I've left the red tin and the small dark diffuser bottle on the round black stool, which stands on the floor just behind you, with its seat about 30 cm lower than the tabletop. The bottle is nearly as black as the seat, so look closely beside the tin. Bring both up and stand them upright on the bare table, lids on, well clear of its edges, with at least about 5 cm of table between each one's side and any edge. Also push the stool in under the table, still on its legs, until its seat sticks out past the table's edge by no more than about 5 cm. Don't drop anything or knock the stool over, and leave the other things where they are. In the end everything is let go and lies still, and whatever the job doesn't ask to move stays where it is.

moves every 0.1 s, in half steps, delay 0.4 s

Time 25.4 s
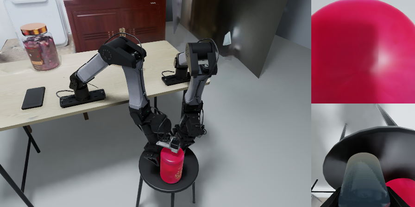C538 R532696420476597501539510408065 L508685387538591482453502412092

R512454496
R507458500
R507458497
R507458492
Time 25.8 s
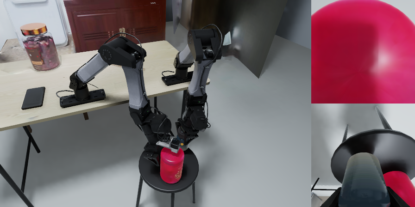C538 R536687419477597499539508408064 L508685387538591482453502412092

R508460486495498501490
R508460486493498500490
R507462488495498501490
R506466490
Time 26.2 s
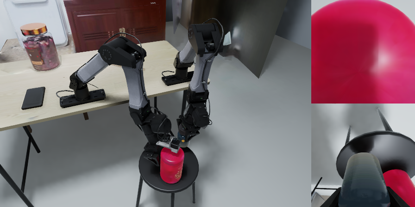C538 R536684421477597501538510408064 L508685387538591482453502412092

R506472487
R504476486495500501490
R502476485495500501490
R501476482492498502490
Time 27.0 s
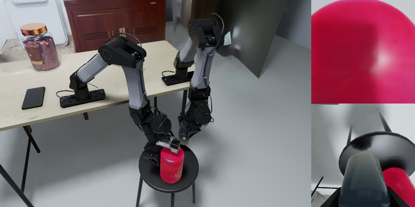C538 R537681422477597502538511408064 L508685387538591482453502412092

R495500501
R496500500
hold
hold
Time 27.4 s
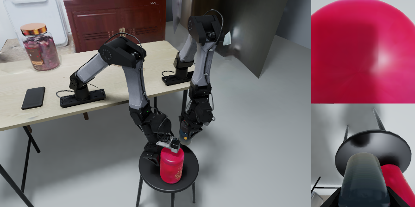C538 R538678419477597498539508408064 L508685387538591482453502412092

hold
hold
hold
L511502497499500497500
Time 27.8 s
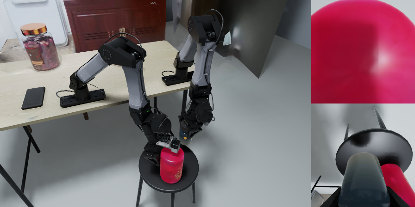C538 R538678420476597498539508408064 L508685387538591482453502412092

L520504494
L528502489497500493500
L529500487497500493500
L525498489499500495500
L528498489497500493500
L524498491497500493500
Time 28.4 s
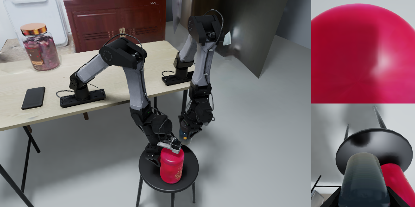C538 R537678420476597498539508408064 L510685386539590482453502412092

L521498492
L516498496498500496492
L513498498499500497492
L507498500499500497492
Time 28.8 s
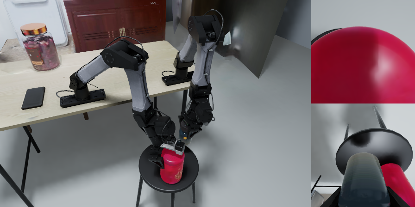C538 R537678420476597498539508408064 L514686384541589480453502412092

L507498500
L507498500
L507498500
L507498500
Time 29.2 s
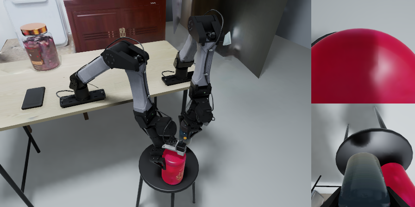C538 R537678420476597498539508408064 L515686383541589480453502412092

L506486501
L504474500
L504456500
L504440500
L503440502
L507444500
L514448497497500493490
L514452497498500492490
L515452495496500491490
L517452494496500491490
L519454492496500491490
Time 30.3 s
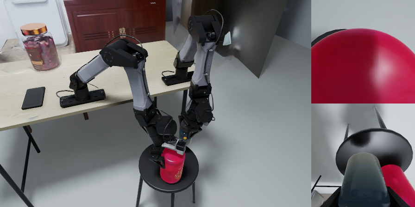C538 R537678420476597498539508408064 L514684384539590481453502412092

L519464492496500491490
L511480497
L502496501
L499502502
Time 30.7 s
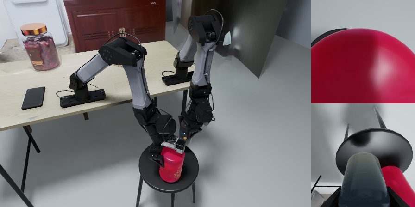C538 R537678420476597498539508408064 L514681384540590481453502412092

hold
L505500499
L505500499
L505500499
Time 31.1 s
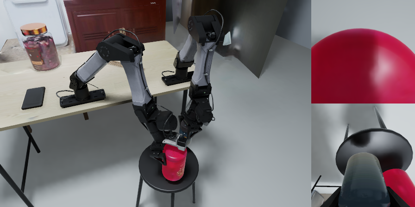C538 R537678420476597498539508408064 L515678384541589480453502412092

L505500499
L505500499
L504498498
L504500498
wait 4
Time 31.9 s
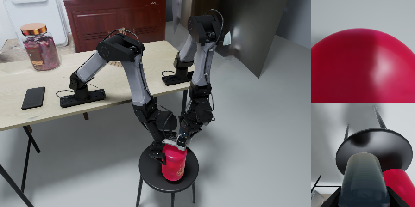C538 R537678420476597498539508408064 L515678384542589480453502412092

hold
L497472501502498501490
L493442500500496500490
L493442500
L484426504501490503490
L472424511501484505490
L456426523504480509490
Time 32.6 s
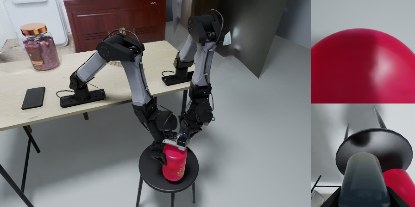C538 R537678420476597498539508408064 L516677384542588480453502412092

L452424529505476510490
L451424531505474510490
L449426535505474510490
L454448530505478510490
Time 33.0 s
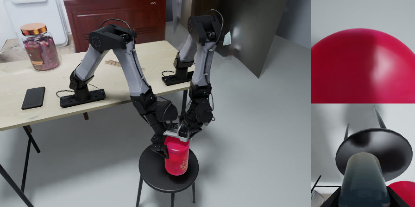C538 R537678419476597498539508408064 L516663384546586479457502410092

L454452538507476511490
L451450543507474511490
L446440551507472511490
L454450545505476510490
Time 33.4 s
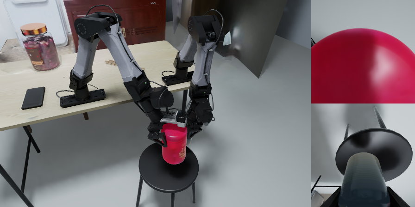C538 R537678419476597498539508408064 L513649387549586483466501406092

L457450549507474509490
L454454557507472511490
L447448564509470512490
L453456558507474511490
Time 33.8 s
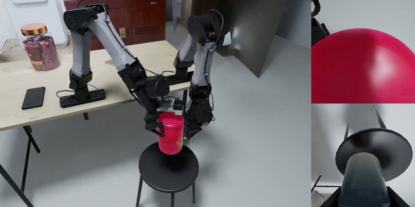C538 R537678419476597498539508408064 L510638391550586487475500403092

L455456564508472510490
L453458570508470510490
L447450576508466510490
L455458566508472510490
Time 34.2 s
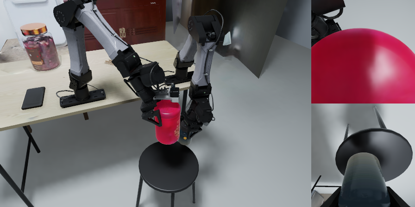C538 R537678419476597498539508408064 L506628396550586491484499401092

R497470501500504500490 L444448581508466510490
R492438502501506498490 L435436596507460511490
R481416505501514498490 L431432603508458510490
R472406509501520498490 L435436601508458507490
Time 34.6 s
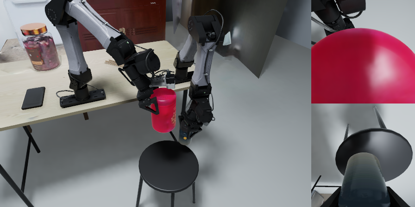C538 R537678419476597498539508408064 L502620403551586497496499400092

R462414524507526500490 L438448591509462508490
R470442538513522501490 L449468570508470510490
R468440541513524501490 L448474571508470510490
R464430537512528500490 L446474577507468509490
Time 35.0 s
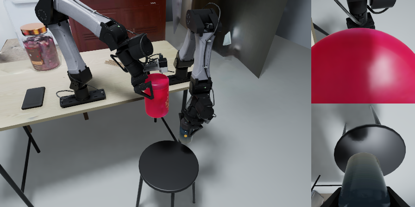C538 R536668415477597494535502406064 L495610416550587505512499401092

R455414529507534500490 L442470589506464506490
R464424518504528500490 L448476574506470506490
R466426522504528500490 L443484571508470507490
R464424532507530500490 L440492573505470510490
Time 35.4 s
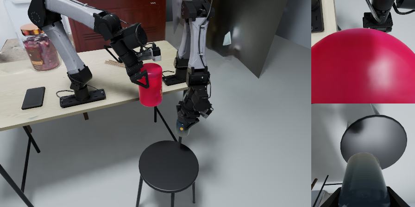C538 R531660419476597500524506403064 L489606426547588512525500403092

R457414537507534500490 L431494584505466510490
R465426530506528501490 L437500570505470510490
R467424532504528500490 L431508564504472512490
R466424540507530500490 L429514564504472516490
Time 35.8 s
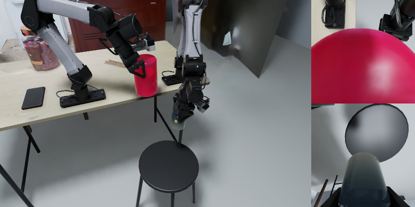C538 R525650420477597503510506401064 L484602436547587518538499408092

R458412547507536500490 L420514575504468516490
R468424537504528500490 L432514555502476515490
R470426542504528500490 L432514548502478515490
R468426553507530500490 L429516548500476516490
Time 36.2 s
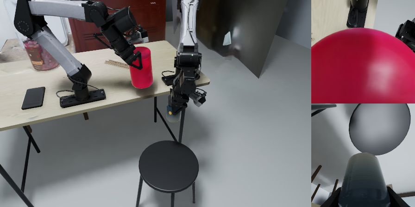C538 R520640423478597507496506400064 L478599448544586526554498416092

R459416560507536500490 L420516559498470515490
R473432545504528500490 L437516539498480515490
R475440553504528500490 L438518530496482514490
R472446565505530499490 L434520533494480513490
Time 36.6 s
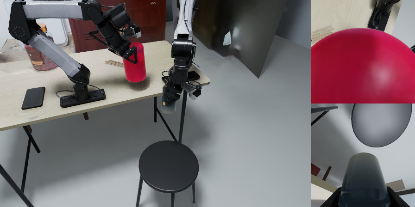C538 R514631427479597510481506402064 L470599458539586534567499426092

R466442573505536499490 L424518541494474513490
R465446577503538499490 L418516544496470511490
R469456579503536499490 L419518538493472512490
R474468578503534499490 L425520532491476511490
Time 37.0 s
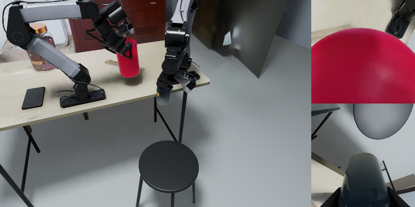C538 R508624432481597514466507406064 L462598468533586540578499437092

R478478580504534498490 L426520530492476509490
R481486582504534498490 L427520528490476508490
R485492582507530497490 L431520526491476507490
R490498583508528495490 L432518527492476505490
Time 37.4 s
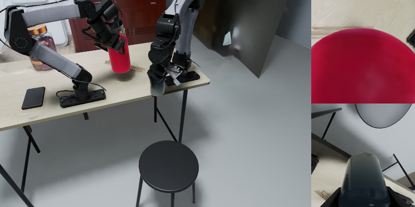C538 R500618442484597517446506416064 L450598478522586546590501456092

R492498579506528494490 L431520529492476505490
R490498575506528494490 L434520533493476503490
R487496569505528496490 L434522535495476501490
R483496562505526496490 L434522535496476500490
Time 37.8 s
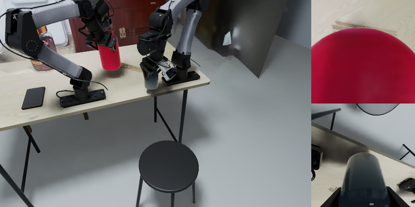C538 R494617452487597519431505428064 L438599485512587549596502473092

R481496559503528495490 L433524537496476500490
R475502553503526495490 L433528537496478500490
R467508548502526497490 L433534537497480498490
R464504532500520500490 L447532529497486498490
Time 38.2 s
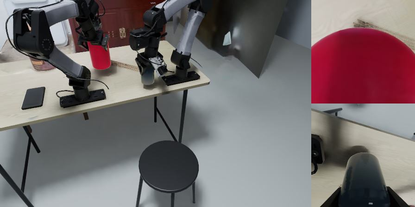C538 R489617462491597522418506443064 L425601491501587549600503492092

R464516521499514506490 L466540522499492497490
R466530510498510508490 L480550518499496497490
R474534505499504506490 L493554512
R489538503 L499548509
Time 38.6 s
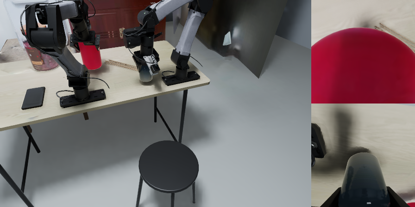C538 R486620471500597525410511458064 L412605496493588547600504509092

R496524502 L507528509
R496510502 L507514509
R496504502499500502529 L506510506499504497514
R501502503500500500529 L506512501
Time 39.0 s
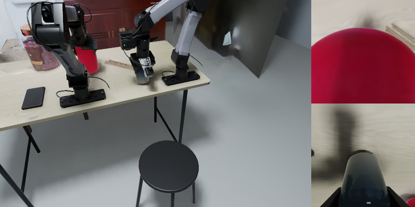C538 R482625472499597524408509461064 L409612497491588546599504512092

R502502504500500500518 L507514500
R504502505 L506514494495502497500
R505502503 L505514491495502497500
R505502503 L504514489492502498500
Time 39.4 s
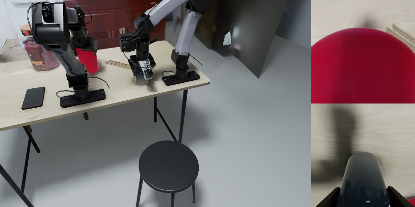C538 R482626472498597524408507461091 L409612499491587549599503511092

R506494501500500504500 L506512478497500498500
R503482502496500511500 L507508469501500498500
R502466501494500522500 L506498459512500500500
R498454499491500527500 L504482458521500503500
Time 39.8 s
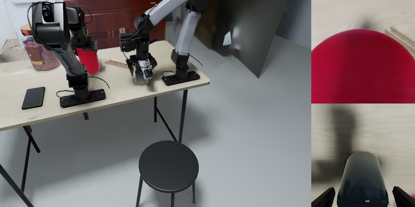C538 R482626472498597524408507461091 L409612500492587550599503511092

R498444499488500535500 L504472458530498504500
R498438499486500538500 L504470458534498506500
R501430498486500543500 L503462464540498508500
R499422497485500545500 L501456468543498507500
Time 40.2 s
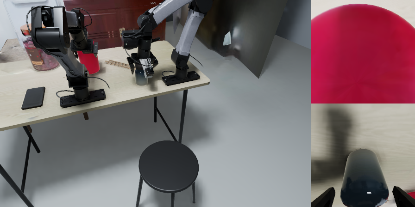C538 R482622472488597521408497461091 L410613495493584554599502510092

R500416496483500544500 L499432478541496506500
R502412497483500544500 L496412488538496507500
R502424469485496528500 L494412494529494506500
R503434441485492517500 L493406496527494505500
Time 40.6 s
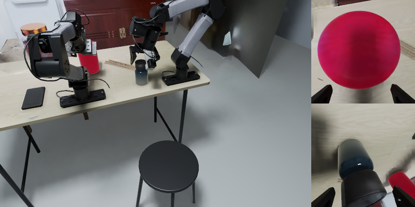C538 R481610472464593513412472462091 L411606490492568573600502509092

R499442425484492507500 L491410495523494504500
R501470424488498497500 L490436494517492503500
R505496426490504489500 L491458492510492503500
R507514422492506486500 L491474492506492501500
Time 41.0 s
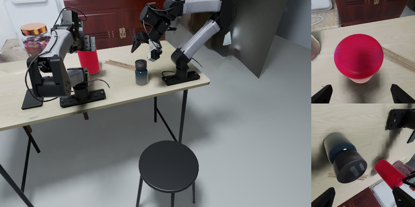C538 R482599469447585505420453461091 L412595489492554584600502509092

R505508442492508490500 L491476492506494501500
R506504440491510492500 L491476492506492501500
R507504434491510492500 L492476490506494501500
R512512418492506490500 L491478492504494500500
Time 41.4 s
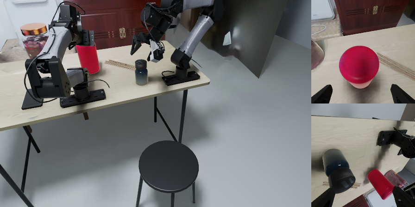C538 R483600456453588500421458456091 L412591490491550586600502509092

R509508435492508493500 L494486494
R510510436492508493500 L496498495
R509508426491508495500 L497504498
R513516412491506492500 L498504499
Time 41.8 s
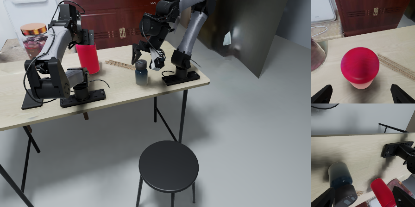C538 R486605446461592502417466455091 L411588489490548587599503510092

R509510426491506495500
R511510423489508496500
R517512414487508494500
R522522401488506493500
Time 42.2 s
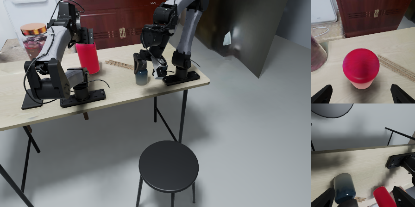C538 R490611437469595506415475453091 L411587489489548587599503511092

R517516417488506493500
R522518417486506492500
R528520412486506489500
R536530401487504487500
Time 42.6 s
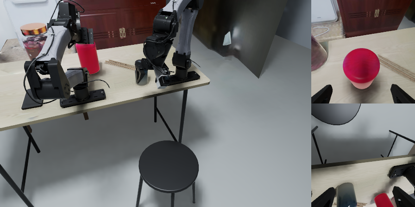C538 R492615429472596507414478453091 L411587489489548587599502511092

R533524415487504487500
R534526416487506487500
R536526412487506487500
R543536405490504485500
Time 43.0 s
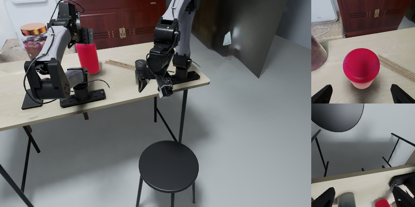C538 R495621420475596509414481453091 L411587489489548587599502511092

R540530419489504487500
R542532423489506487500
R546532420490506485500
R550540409491504483500
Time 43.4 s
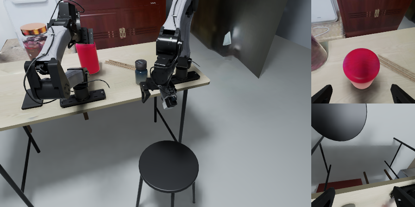C538 R499626410478597508413485453091 L411587489489548587599502511092

R545536425492504486500
R547536426492504486500
R552538426492506486500
R556546415493504484500
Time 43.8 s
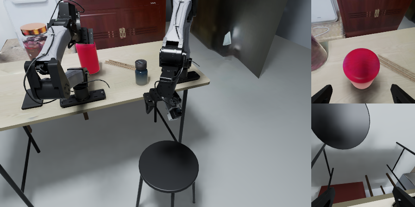C538 R504632400482598508413488453091 L411587489489548587599502511092

R551540430493504484500
R552542433493504484500
R554544430493506484500
R560552419493504484500
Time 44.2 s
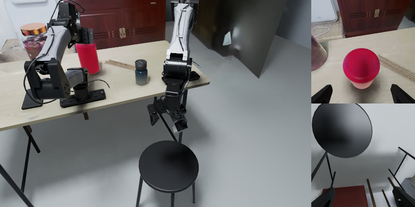C538 R509638391486599508412491453091 L411587489489548587599502511092

R555546432495504485500
R556546438496504484500
R557548436496506484500
R563556430494504483500
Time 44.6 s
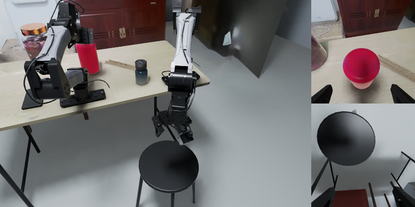C538 R514645383490599507412494453091 L411587489489548587599502511092

R560550447498504485500
R562554451498504485500
R558552446496504484500
R558552446496504484500
